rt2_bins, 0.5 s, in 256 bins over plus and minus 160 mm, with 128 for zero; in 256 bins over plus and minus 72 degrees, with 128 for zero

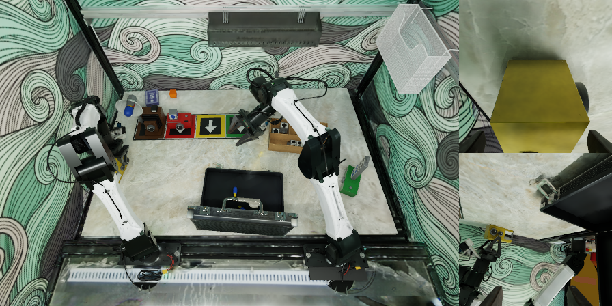R 369 25 162, -31 70 -64, -86 -49 -12, 52. L 330 497 61, -25 4 -97, -18 -98 1, 84. Camera -136 26 888, 52 2 -85, 1 -100 -2

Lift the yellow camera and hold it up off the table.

0 128 128 128 128 128 128 92 128 128 128 128 128 128 133
